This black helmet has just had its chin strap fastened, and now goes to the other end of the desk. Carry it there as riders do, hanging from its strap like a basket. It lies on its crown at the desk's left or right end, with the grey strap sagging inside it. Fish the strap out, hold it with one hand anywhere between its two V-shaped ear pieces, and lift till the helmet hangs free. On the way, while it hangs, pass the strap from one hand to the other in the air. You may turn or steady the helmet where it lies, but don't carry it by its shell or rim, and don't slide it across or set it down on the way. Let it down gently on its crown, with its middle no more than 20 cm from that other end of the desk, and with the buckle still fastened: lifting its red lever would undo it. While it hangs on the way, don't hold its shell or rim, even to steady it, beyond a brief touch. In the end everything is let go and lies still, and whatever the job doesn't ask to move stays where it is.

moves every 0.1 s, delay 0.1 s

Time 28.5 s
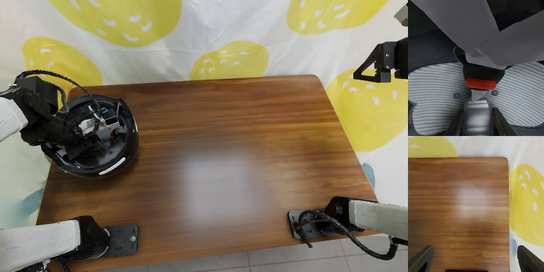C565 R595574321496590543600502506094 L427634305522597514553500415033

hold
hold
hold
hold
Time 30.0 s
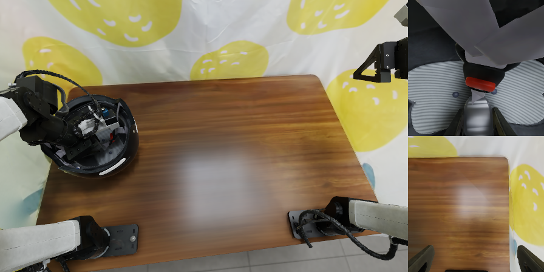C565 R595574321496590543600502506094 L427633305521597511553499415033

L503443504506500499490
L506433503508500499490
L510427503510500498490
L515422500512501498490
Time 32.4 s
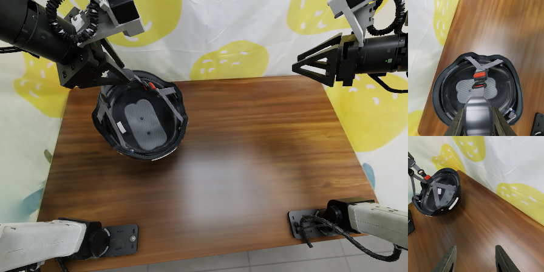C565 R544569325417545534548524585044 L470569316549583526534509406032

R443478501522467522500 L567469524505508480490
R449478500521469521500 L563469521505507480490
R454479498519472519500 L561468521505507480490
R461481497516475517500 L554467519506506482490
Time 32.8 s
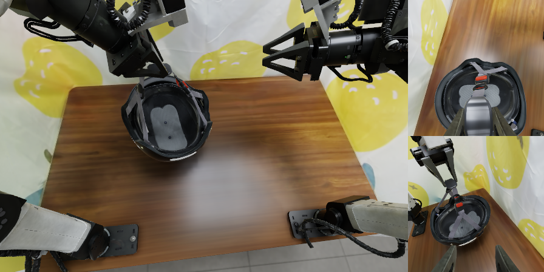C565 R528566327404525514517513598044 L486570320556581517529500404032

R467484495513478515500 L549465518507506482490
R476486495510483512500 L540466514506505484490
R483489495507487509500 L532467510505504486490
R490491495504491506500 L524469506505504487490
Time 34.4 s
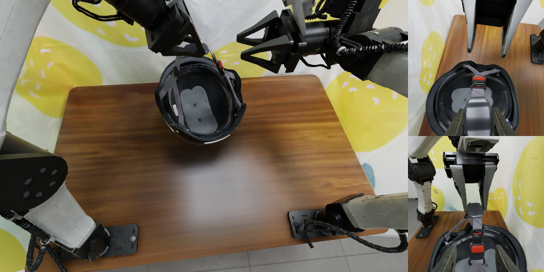C565 R518562326401510494494501600044 L501562325568572515523499403032

L498499499
L498500498
L498499498
L498498499
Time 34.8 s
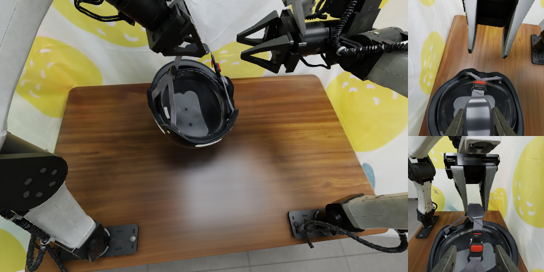C565 R518562326401510494494501600044 L501563325567572514523497403032

L498495499
L498495499
L498495499
L498496499
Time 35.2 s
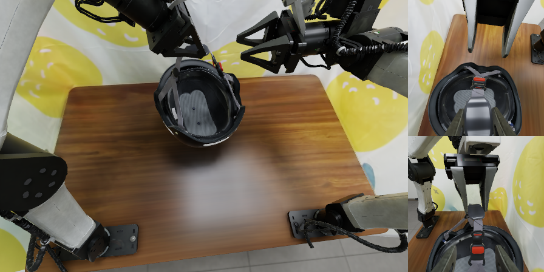C565 R518562326401510494494502600044 L501562325568572515523498403032

L499498500
hold
hold
hold
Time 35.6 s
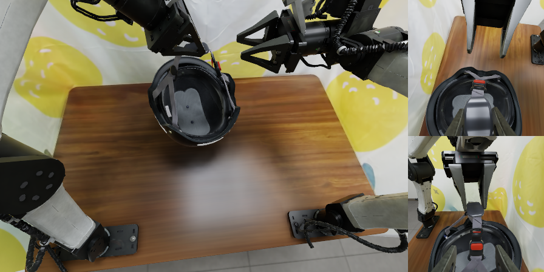C565 R518562326401510494494502600044 L501562325568572516523499403032

hold
hold
hold
hold
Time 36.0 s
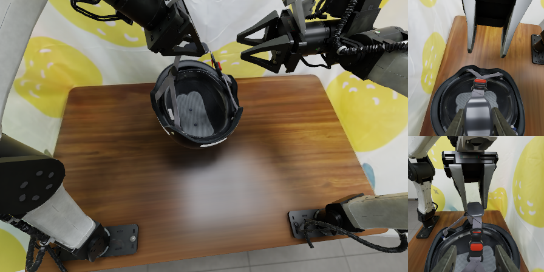C565 R518562326401510494494502600044 L501562325568572516524499403032

hold
hold
hold
hold
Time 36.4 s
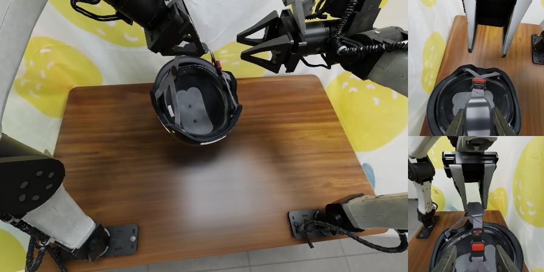C565 R518562326401510494494502600044 L500562325567572516524499403032

hold
hold
hold
hold
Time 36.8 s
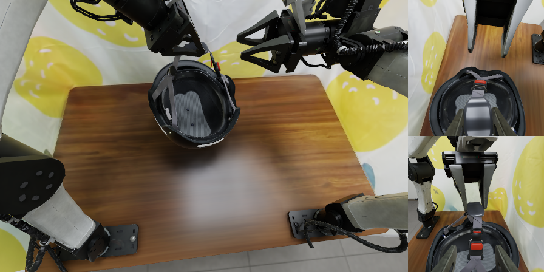C565 R518562326401510494494502600044 L500562325567572516524499403032

hold
hold
hold
hold
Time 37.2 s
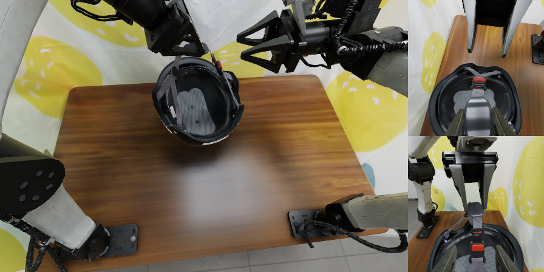C565 R518562326401510494494502600044 L501562325567572516524499403032

hold
hold
hold
hold
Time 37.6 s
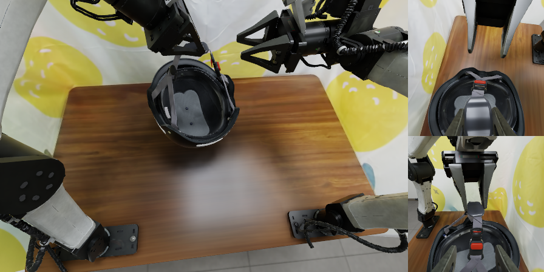C565 R518562326401510494494502600044 L501561325568572516524500403032

hold
hold
hold
hold
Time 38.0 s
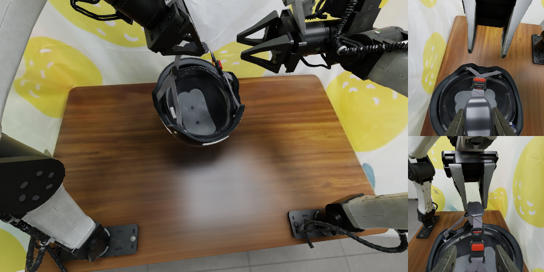C565 R518562326401510494494502600044 L501561325568572516524500403032

hold
hold
hold
hold
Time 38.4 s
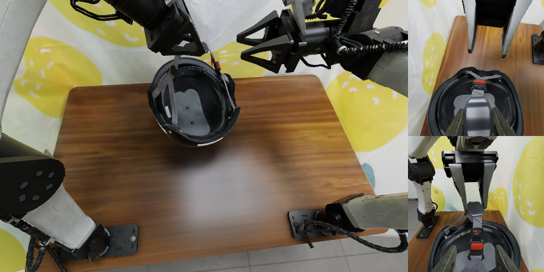C565 R518562326401510494494502600044 L501561325568572516524500403032

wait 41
R497501500
R493503500
R486506500499499500500
R480509500499498500500
R475513502498498500500
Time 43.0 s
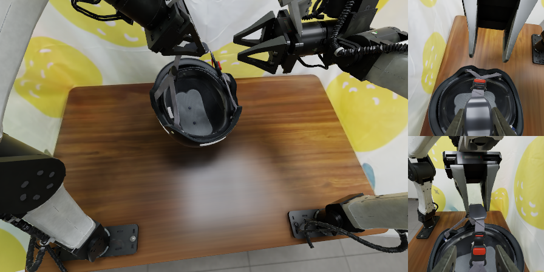C565 R515562325401510492492502600044 L501562325567572516524499403032

R472516505497498500500
R472515506
R474513506498499501500
R480509505
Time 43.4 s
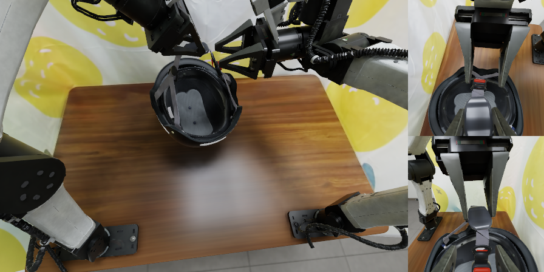C565 R506567325401511488489505599044 L501562325567572516524499403032

R485506505
R491503506
R495502505
R497503505500501501460
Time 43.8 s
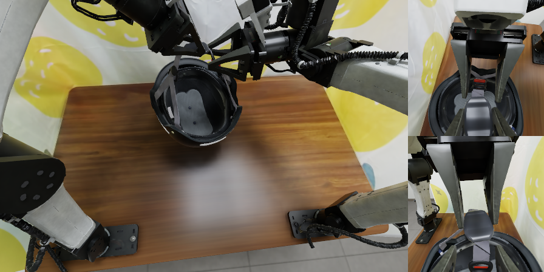C565 R503567325401510488488505599044 L501562325567572516524499403032

R498503505500501501460
R498503503500500501477
R498503503500499501479
R498503502501500501479
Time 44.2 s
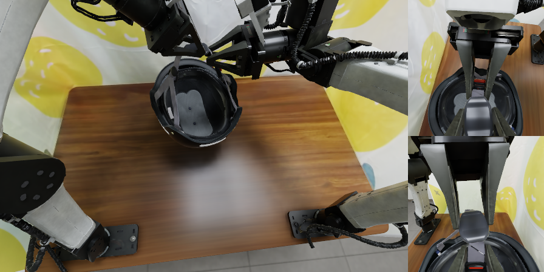C565 R503567325401510489489505599021 L501562325567572516524499403032

R499503502501500500479
R500502501
R500502501
R500502501
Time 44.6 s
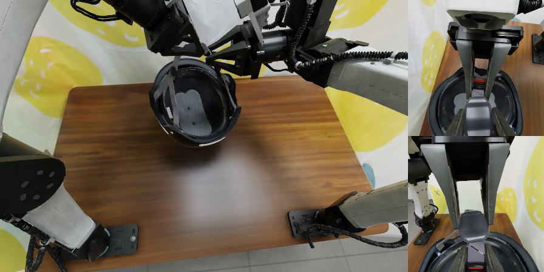C565 R502568326401509488489505599021 L500562325567572516524499403032

R500502501
R500502501
R500502501
hold
hold
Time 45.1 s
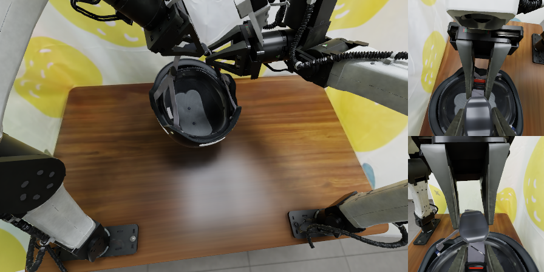C565 R502568326401509488489505599021 L500562325567572516524499403032

hold
hold
hold
hold
hold
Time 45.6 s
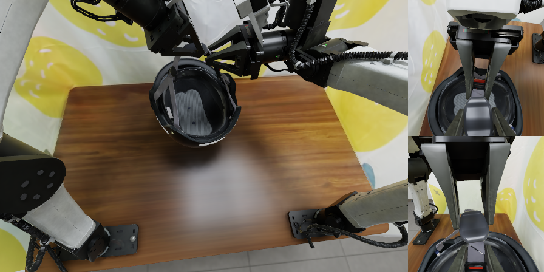C565 R502568326401509488489504599021 L500562325567573516524499403032

hold
R500498500 L501500500501500499524
R500495500 L500501501503500498524
R500493500 L500501501504500498521
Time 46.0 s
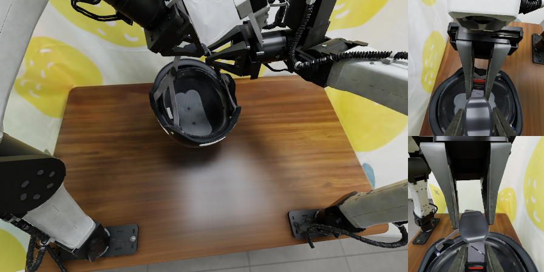C565 R502570327401511489489507599021 L502561326570569517522500403054

R501483498 L494507498502498501500
R502470495507499505490 L487501496503497502500
R502463494509498507490 L480497494503497502500
R507461494510498507490 L471489492503496502500
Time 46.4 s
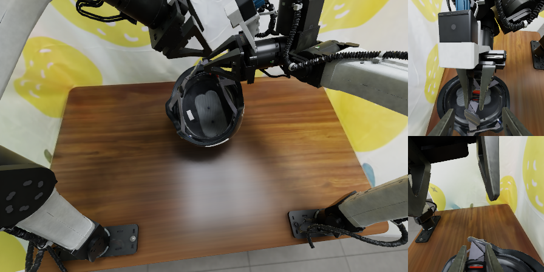C565 R502575328402515490492514599021 L503558325574565518521504402055

R511461494510498507490 L463484490502496503500
R523461496510502507490 L461486492502496504500
R535460497510506507490 L464489489500497506500
R551459498511513507490 L473502486497498507500
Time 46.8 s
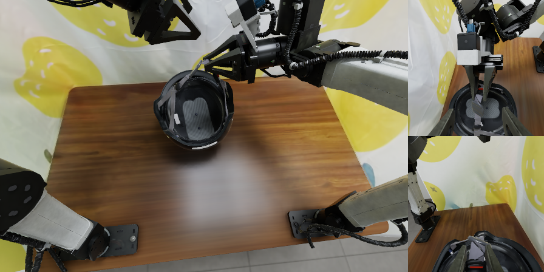C565 R505575330401515493495515599021 L496548326577558525523512403055

R561460497511518506490 L480512487494498508500
R567460498512522506490 L484521490491497509500
R569462501511525505490 L484521492492497509500
R573466502510528504490 L484521493492496509500
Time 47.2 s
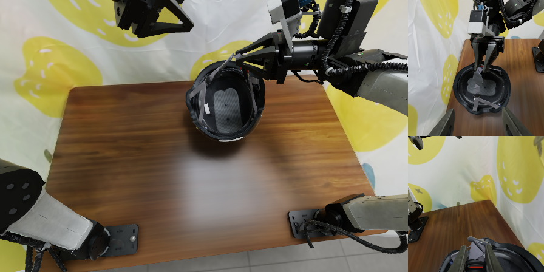C565 R525572332403516517519512597021 L495546324578557525521513403055

R574468503510530504490 L484520494492496509500
R576471502509531503490 L485519495493496508500
R576475503509532503490 L488517495494497507500
R573478503508531502490 L491513496495498505500
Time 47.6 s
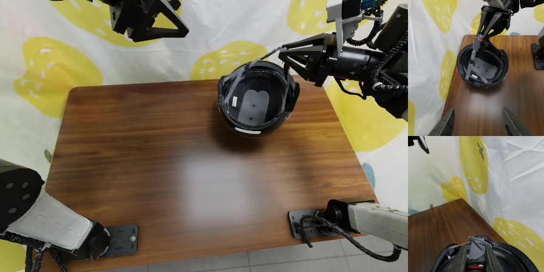C565 R550570335415516550552509585021 L492549324575562524523510403055

R571482503508530502490 L495508496497498504500
R565484503509528501490 L497502497
R560485502509525501490
R550484501510520500490 L501498499
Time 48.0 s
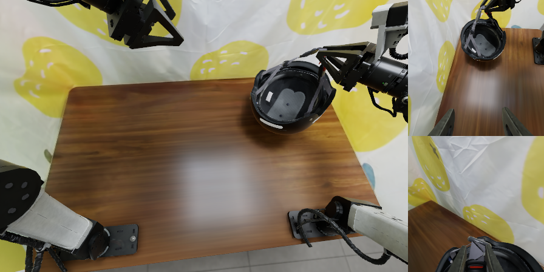C565 R573575338436518574577511563021 L491552323572565523524508403055

R543482500512516499490 L502498499
R529482497513510499490 L502498500
R520485496513505499490 L502498500
R509488495511502499490 L502498500
